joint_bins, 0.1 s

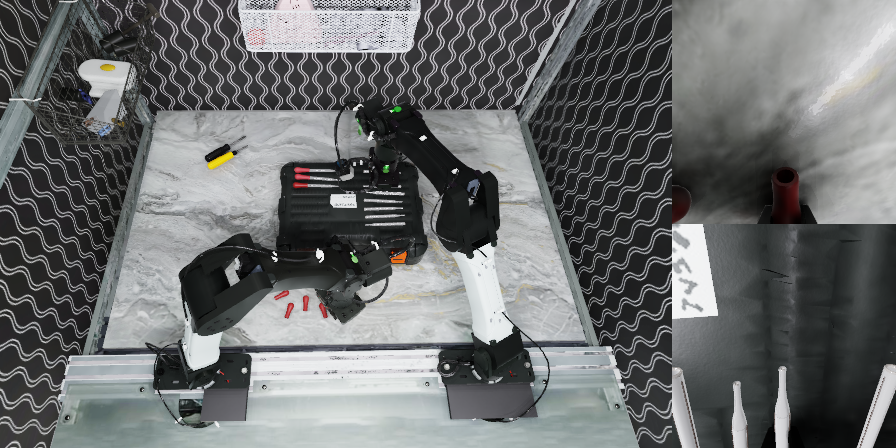R joints 26 137 129 -79 3 -62, 431 -98 92, 6 -1 -100, 100 -2 6, 5. L joints -65 109 66 -48 0 -12, 134 15 15, -1 3 -100, -80 -60 0, 10. Camera -148 40 944, 48 -2 -88, -2 -100 2

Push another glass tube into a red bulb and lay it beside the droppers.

126 127 131 126 122 137 0 130 122 130 124 130 125 0
